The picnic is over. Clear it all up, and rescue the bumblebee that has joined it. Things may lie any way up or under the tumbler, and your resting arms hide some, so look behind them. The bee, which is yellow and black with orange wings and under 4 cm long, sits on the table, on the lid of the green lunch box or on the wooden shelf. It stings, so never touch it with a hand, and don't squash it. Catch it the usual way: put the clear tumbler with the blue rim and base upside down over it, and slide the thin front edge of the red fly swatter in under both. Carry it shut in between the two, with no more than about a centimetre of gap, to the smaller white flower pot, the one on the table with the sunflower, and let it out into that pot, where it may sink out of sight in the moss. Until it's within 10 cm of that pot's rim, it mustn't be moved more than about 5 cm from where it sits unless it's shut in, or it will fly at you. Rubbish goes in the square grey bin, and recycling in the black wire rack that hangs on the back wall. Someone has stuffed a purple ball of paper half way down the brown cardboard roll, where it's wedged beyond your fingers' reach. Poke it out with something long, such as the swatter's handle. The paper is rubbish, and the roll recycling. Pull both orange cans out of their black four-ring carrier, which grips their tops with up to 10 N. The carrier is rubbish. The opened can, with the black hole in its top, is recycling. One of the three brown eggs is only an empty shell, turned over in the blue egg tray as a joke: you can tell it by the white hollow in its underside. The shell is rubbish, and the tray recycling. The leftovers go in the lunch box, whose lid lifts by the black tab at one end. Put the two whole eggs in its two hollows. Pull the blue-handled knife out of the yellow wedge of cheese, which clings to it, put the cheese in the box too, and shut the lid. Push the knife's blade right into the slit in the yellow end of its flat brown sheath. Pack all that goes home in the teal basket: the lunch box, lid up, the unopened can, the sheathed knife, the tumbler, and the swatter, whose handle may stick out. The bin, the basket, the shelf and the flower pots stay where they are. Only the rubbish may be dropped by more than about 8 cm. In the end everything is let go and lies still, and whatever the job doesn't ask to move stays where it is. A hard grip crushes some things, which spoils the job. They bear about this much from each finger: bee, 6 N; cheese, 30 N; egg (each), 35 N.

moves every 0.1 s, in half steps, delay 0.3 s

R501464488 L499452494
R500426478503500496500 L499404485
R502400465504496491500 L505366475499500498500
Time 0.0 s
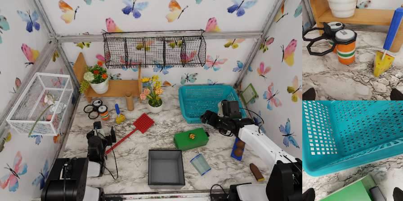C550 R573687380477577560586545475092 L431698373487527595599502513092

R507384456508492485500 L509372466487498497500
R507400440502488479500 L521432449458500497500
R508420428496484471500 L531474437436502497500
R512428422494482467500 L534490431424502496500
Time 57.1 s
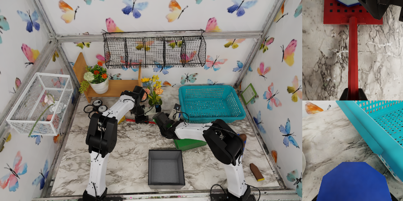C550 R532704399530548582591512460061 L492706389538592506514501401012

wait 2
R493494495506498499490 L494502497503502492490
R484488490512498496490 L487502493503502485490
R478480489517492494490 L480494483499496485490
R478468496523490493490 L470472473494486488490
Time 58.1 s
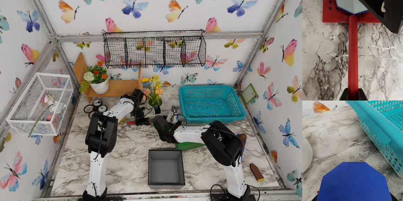C550 R528705396527544585594508466061 L492710389543590507515501401012

R467400542524482508490 L467428476503470485490
R482390543525486505490 L472424485508470485490
R492380545526490502490 L479416498515470485490
R500374547528492501490 L480410508521468485490
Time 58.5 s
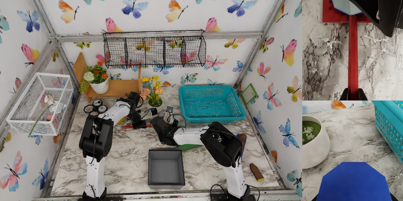C550 R521704396515545588598505480061 L487710383542590508527496404012

R502372548530494501490 L483402515526468484490
R504372547529494499490 L488396520528470485490
R510380545529498499490 L490402521527474486490
R512390541527500500490 L496412518527480486490
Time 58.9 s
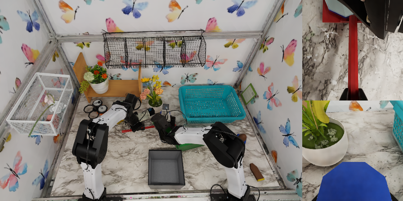C550 R516700398503545589600502495061 L486706379543589513539494408012

R522410534524508503490 L496426522525486487490
R529426530523514506490 L494436528523492488490
R533430528522518509490 L494438532523496488490
R533430528522520509490 L494438532524496490490
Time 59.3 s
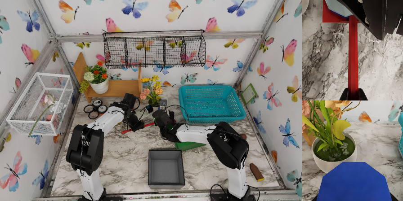C550 R513694400496542591600499505061 L485701378543588520549496413012

R533432528522520509490 L493438530524496490490
R532432526522520509490 L493438530524496490490
R532432526522520509490 L493438530524496490490
R532432526522518509490 L493438530524496490490
R528436524520518508490 L495442525522498491490
R525446518516516505490 L496448518518498491490
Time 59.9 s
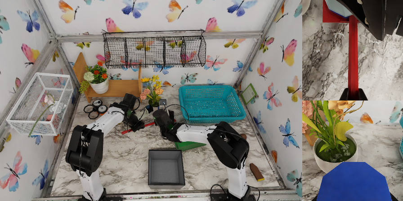C550 R513693401496542591600499505061 L485700379543588521550496414012

R523470513510514502490 L496464513512498494490
R521496505503510496490 L499484507504500495490
R518514500497506495490
R515518499496504493490
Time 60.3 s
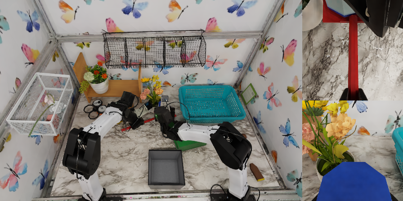C550 R514684403497533594600504502061 L485694381545584529551502414012

R512520498495504494490
R511520499495502494490
R508520498495502494490
R508518498495500496490
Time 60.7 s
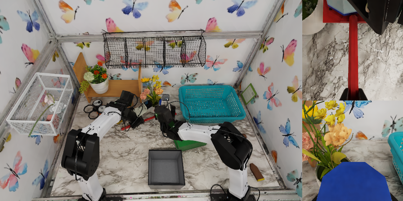C550 R515682404499531595600505499061 L485693382546583530551503414012

R505518497495500496490
R504516498
R503516496
R501514497
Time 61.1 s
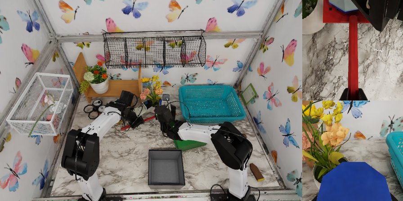C550 R516683404500531595600504498061 L485693382546583530552502414012

R501512497
R500510500 L502498504
R500508500 L503498505
R500506500 L503496505
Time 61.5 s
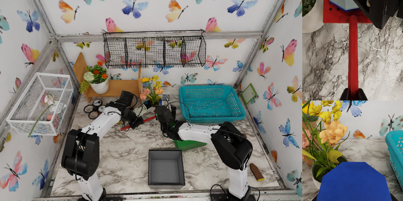C550 R516683403501532595600503498061 L485693381546584529551502414012

R497506499 L502496504
R497504499 L501498502
R497504499 L501496502
R497504499 L501496502
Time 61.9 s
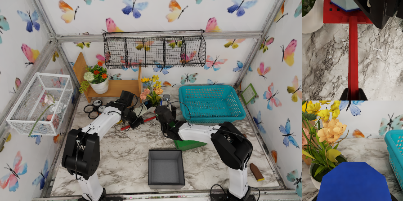C550 R516684403501532595600503498061 L485693382546584529551502414012

R497504499 L501498502
R497504499 L499498503
R497502499 L499498503
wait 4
R497484499
R496468497
R496454497
R495438498
R501414497
R508394498505500504490
R510378497506500508490
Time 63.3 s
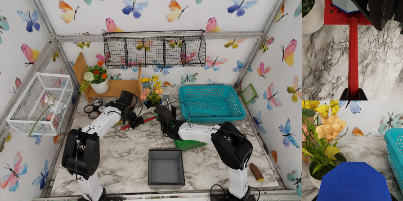C550 R517685403502535594600500498061 L485693382547583529551501414012

R506366499511500512490 L497506495
R502380499514500513490 L494514485494500505490
R496392502515498517490 L491520478490500507490
R491398505519500519490 L491522473488500508490
